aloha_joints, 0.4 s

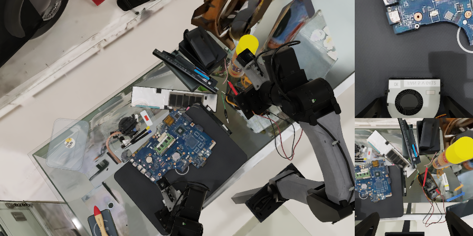R joints -13 77 100 -85 -5 -12, 277 -276 302, 46 -1 -89, 0 -100 1, 92. L joints -55 75 40 -41 -13 -48, 175 55 44, 33 -5 -94, -11 -99 1, 85. Camera 161 59 1133, 20 -16 -97, -62 -78 0
[-0.968, 1.304, 0.704, -0.723, -0.233, -0.833, 0.92, -0.228, 1.349, 1.740, -1.479, -0.083, -0.204, 1.00]

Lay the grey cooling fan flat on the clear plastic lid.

[-0.968, 1.306, 0.701, -0.719, -0.234, -0.833, 0.87, -0.228, 1.349, 1.740, -1.479, -0.083, -0.204, 1.00]
